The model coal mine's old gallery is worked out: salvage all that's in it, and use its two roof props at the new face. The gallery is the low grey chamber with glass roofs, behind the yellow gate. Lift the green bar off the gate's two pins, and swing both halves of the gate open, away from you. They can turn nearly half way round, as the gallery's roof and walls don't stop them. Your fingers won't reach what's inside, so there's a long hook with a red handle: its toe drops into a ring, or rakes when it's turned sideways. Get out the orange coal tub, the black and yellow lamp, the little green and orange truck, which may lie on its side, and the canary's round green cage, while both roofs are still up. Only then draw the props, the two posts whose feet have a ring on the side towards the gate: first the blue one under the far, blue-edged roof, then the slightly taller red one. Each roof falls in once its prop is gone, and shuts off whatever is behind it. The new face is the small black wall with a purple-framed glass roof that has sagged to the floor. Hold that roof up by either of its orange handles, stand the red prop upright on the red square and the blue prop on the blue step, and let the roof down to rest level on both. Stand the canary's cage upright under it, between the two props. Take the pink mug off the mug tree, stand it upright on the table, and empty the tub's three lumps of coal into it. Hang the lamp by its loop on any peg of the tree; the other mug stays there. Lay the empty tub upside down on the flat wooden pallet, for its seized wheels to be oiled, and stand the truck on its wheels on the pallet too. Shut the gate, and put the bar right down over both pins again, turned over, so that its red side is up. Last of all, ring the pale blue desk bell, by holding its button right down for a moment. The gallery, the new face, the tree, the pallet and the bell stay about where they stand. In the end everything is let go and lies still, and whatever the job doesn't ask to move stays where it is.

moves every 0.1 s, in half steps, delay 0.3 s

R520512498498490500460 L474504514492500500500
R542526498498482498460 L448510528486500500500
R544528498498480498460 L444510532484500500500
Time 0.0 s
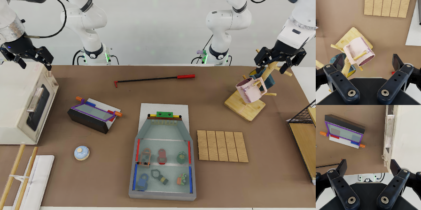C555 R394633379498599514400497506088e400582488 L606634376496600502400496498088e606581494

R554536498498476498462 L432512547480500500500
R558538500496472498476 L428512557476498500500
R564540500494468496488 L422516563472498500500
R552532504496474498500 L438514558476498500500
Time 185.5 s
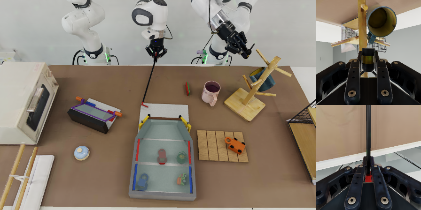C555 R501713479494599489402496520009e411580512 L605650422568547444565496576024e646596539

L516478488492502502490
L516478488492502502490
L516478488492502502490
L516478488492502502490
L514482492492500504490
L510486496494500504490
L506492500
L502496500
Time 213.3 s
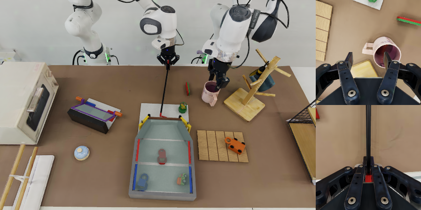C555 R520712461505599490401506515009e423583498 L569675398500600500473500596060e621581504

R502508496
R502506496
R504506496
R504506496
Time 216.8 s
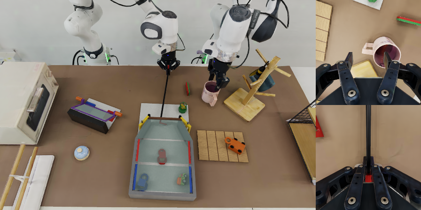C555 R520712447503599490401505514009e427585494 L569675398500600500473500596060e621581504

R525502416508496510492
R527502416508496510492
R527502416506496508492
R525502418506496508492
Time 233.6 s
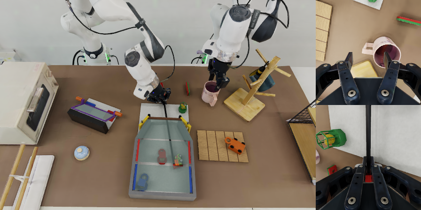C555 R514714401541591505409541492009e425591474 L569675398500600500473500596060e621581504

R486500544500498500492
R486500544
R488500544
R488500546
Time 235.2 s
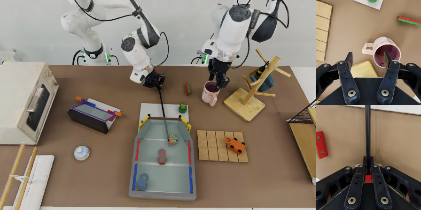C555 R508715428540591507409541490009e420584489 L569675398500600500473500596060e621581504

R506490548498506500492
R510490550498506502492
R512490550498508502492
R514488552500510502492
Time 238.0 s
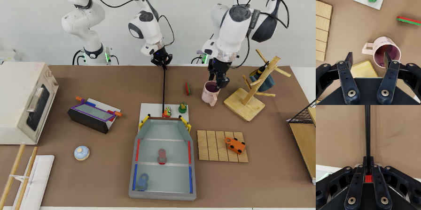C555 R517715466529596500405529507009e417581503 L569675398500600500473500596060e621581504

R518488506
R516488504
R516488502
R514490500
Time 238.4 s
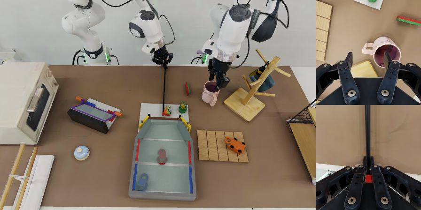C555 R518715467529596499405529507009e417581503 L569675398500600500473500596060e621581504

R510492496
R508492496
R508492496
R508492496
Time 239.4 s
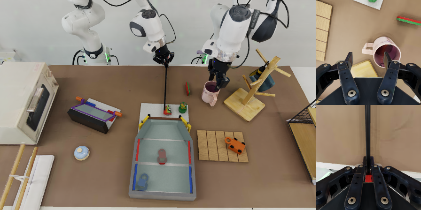C555 R520713468530595498405530508009e417581503 L569675398500600500473500596060e621581504

R502502508500502504492
R506500514500504506492
R502500506500504508492
R496498496502502508492
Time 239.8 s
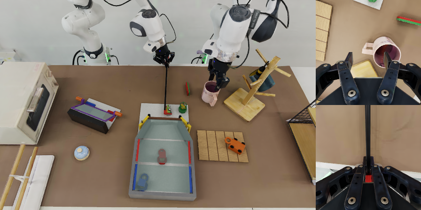C555 R520713468530596498405530508009e417581503 L569675398500600500473500596060e621581504

R484500486500502510492
R474500478500502510492
R462500484498506514492
R452502494498508516492
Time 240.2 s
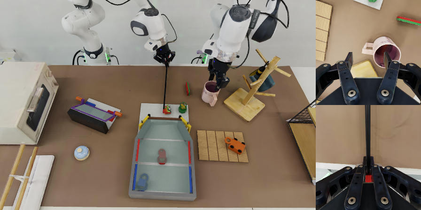C555 R519713468525597498404525509009e417581504 L569675398500600500473500596060e621581504

R446502504498510516492
R444502508498508516492
R442504518498508520492
R442506528500508522492
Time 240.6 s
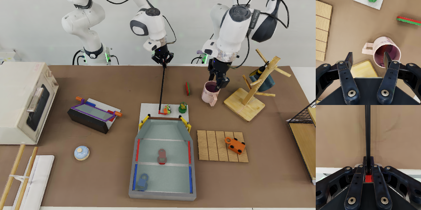C555 R515713467518598497403519512009e416581504 L569675398500600500473500596060e621581504

R450506538500508524492
R460506544502506522492
R470504542502504520492
R484502530500502512492
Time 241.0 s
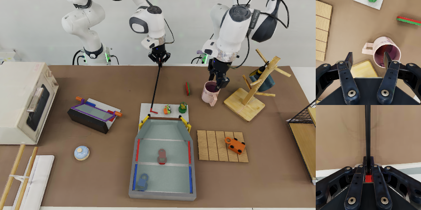C555 R507714470507600497402508517009e414580507 L569675398500600500473500596060e621581504

R490500524500500510492
R494502522502500510492
R492502522502500510492
R494502524502500510492
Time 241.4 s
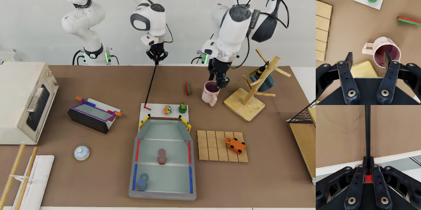C555 R503714475499600497402499520009e413580509 L569675398500600500473500596060e621581504

R496502526502500510492
R496504526502500510492
R500504522502500508492
R502504516
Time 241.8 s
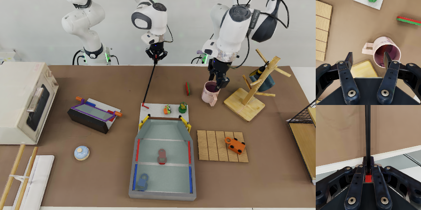C555 R501714477494600497402495521009e413580509 L569675398500600500473500596060e621581504

R504506512
R506506508
R506506508
R506506508
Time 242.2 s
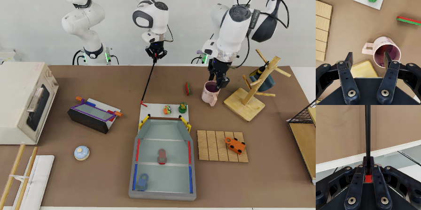C555 R501714478491600497403492522009e413580509 L569675398500600500473500596060e621581504

R506506508
R506508508
R506508508
R506508506
R504508504
R504508502
R504506502
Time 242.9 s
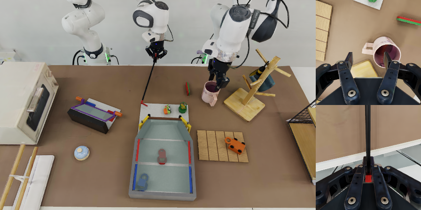C555 R501714479491600497403492521009e413580509 L569675398500600500473500596060e621581504

R504506502
R504506500
R504506500
R504506500
R504506500
R504506500
R502504500
R502504500
hold
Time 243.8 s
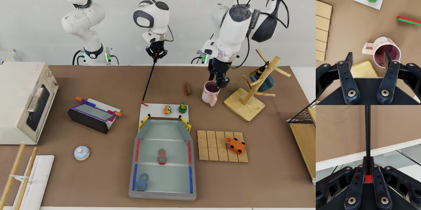C555 R501714480491600498403491521009e414580509 L569675398500600500473500596060e621581504

hold
hold
hold
L498496496500502496500e490498496
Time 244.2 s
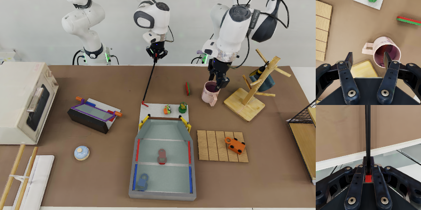C555 R501715480490600498403491521009e414580508 L569675398500600500473500596060e621581504

L490490484500502488500e468496486
L476482468498504476500e436494470
L456476448496508462500e392496447
L429480429496510448500e347502423
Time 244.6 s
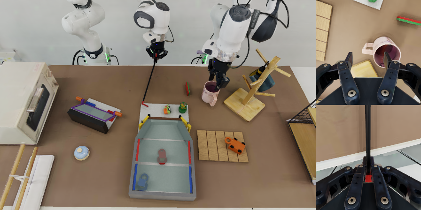C555 R501715480490600498403491521009e414580508 L568674398500600499474501596060e619581503

L397498417498512438500e305516397
L367526413501514432500e277538374
L341560419505514432500e265568358
L325592431506516436500e269598352
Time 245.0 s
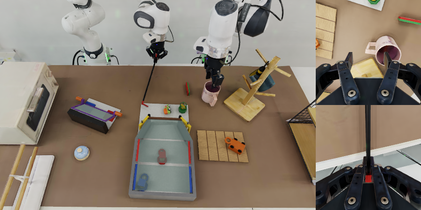C555 R501715480490600498403491521009e414580508 L561669395515599496479507598060e609582499

L320614447508516440500e281624356
L326630469512514448500e305646367
L342640485514510458500e333658379
L368640493516506468500e363660393
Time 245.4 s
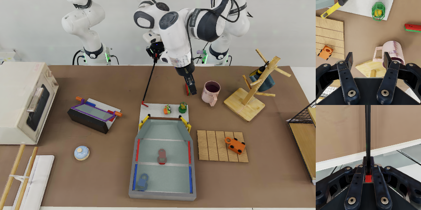C555 R501715480490600498403491521009e414580508 L534679389546589494493510599060e580591483

L398630497516502476500e393650409
L424610499516500482500e421632427
L450580498512498488500e446602446
L470552492508498492500e466570462
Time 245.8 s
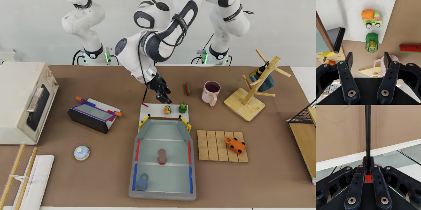C555 R501715480490600498403491521009e414580508 L516695391559581497499505600060e562605471

L486530490504498496500
L492520492
L496518494
L496520498
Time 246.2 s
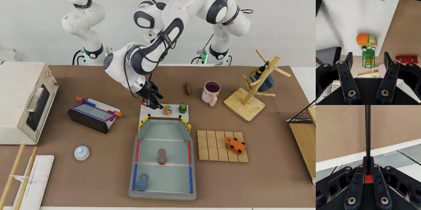C555 R501715480490600498403491521009e414580508 L510703392562578500499501600060e555616466

L498524500
L498524500
L498524498
L498522496
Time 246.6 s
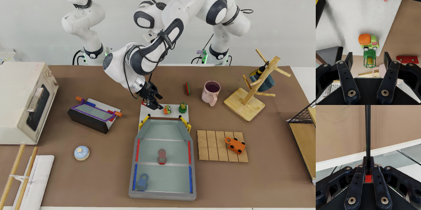C555 R501715480490600498403491521009e414580508 L510702391562578500498501600060e555616465

L498520496
L496520496
L496520496
L496520498
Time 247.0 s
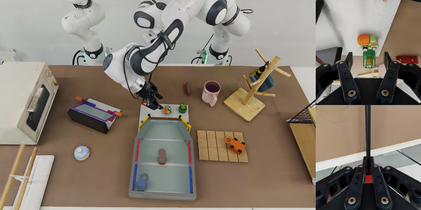C555 R501715480491600498403491521009e414580508 L510702391562578500498501600060e555617465

L496520498
L496520496
L498520496
L498520496
L498522496
L498522496
L496522498
L496520498
L496520498
L496520496
L498520496
L498520496
L498520496
L506530496502500498507
L514540498502500498507
L524554498502500498507
L530558498
L526552500
L524546502
L522540504
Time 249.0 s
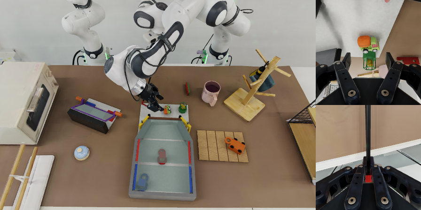C555 R501714480491600498403491521009e414580508 L513706391563578501498500600067e555617464

L520536506
L518528506
L518524506
L518522506
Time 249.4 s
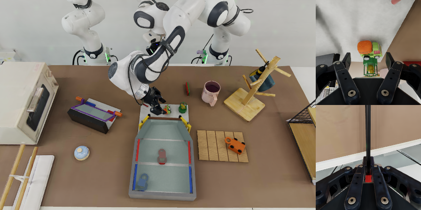C555 R501714479491600498403491521009e414580508 L515711390563577502498500600067e556617463

L520522506
L522522506
L520520506
L516514506
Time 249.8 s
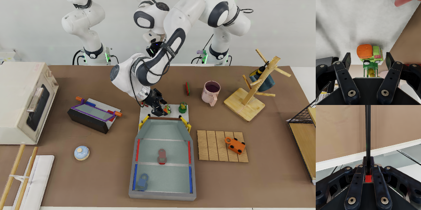C555 R501714479491600498403491521009e414580508 L517714390564577502498499600067e556617463

L514510508
L510506508
L510506508
L510506506
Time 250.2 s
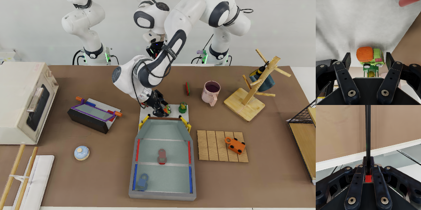C555 R501714479491600498403491521009e414580508 L518716390564577502498499600067e557617463

L508506506
L508506506
L508506506
L508506506
L508508506
L510506506
L508504506
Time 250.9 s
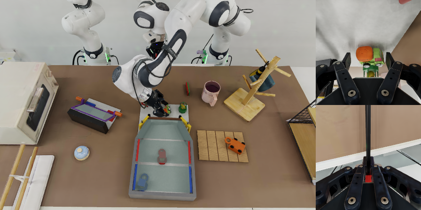C555 R501715480491600498403491521009e414580508 L518716390563577502498500600067e557617463

L506502504
L504502502
hold
hold
